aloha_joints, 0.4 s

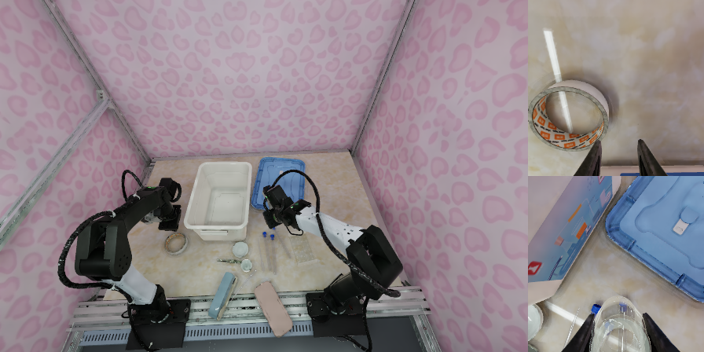R joints 36 84 54 -28 2 9, 301 -100 110, 46 28 -85, 44 -90 -5, 44. L joints -3 96 64 -55 -5 -93, 301 301 65, 5 8 -100, 100 0 5, 35. Camera -136 -77 896, 63 0 -77, -4 -100 -3
[-0.046, 1.677, 1.125, -0.968, -0.081, -1.625, 0.36, 0.623, 1.461, 0.951, -0.491, 0.042, 0.162, 0.47]

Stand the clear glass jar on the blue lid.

[-0.050, 1.682, 1.140, -1.045, -0.097, -1.654, 0.35, 0.436, 1.878, 1.428, -0.490, 0.046, 0.158, 0.36]
